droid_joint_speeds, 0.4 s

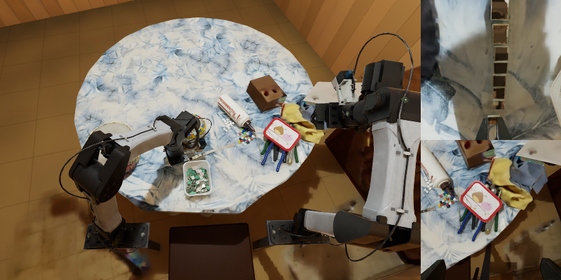R joints -12 77 98 -85 -7 -12, 272 -346 303, 46 3 -89, 3 -100 -2, 92. L joints -36 107 69 -51 0 34, 267 115 21, 1 0 -100, -94 -34 -1, 9. Camera -88 17 867, 46 -3 -89, -2 -100 2

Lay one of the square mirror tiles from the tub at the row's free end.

[0.00, 0.00, 0.00, 0.00, 0.00, 0.00, 0.00, 0.00, -0.01, -0.01, 0.01, 0.01, 0.00, 0.94]
